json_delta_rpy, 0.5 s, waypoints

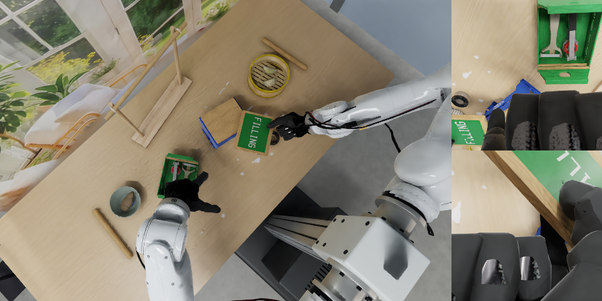R 360 -191 150, 84 53 8, -4 -10 99, 6, tips 3 -142 172, 6 -169 177, 3 -140 115, 13 -136 104, 23 -130 90. L 355 154 264, -56 -11 -82, 78 -40 -48, 88, tips -68 99 180, -67 214 180, -9 137 114, 2 136 103, 13 133 91. Camera 287 129 1130, 12 -16 -98, -75 -66 1

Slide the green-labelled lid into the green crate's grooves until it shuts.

{"right": {"position": {"x": -27.6, "y": 173.1, "z": -31.7}, "rotation": {"roll": -2.5, "pitch": 0.1, "yaw": 14.1}, "grip": 0.00, "thumb": {"thumb_x": -0.1, "thumb_y": 0.0, "thumb_z": 0.1}, "index": {"index_x": -0.1, "index_y": -0.2, "index_z": 0.1}, "ring": {"ring_x": 0.0, "ring_y": 0.0, "ring_z": 0.1}, "little": {"little_x": 0.0, "little_y": 0.0, "little_z": -0.1}}, "left": {"position": {"x": 0.4, "y": 3.8, "z": -2.2}, "rotation": {"roll": 0.4, "pitch": 0.4, "yaw": 0.4}, "grip": 0.97, "thumb": {"thumb_x": 0.4, "thumb_y": 0.3, "thumb_z": 0.2}, "index": {"index_x": 0.5, "index_y": -0.2, "index_z": 0.2}}}
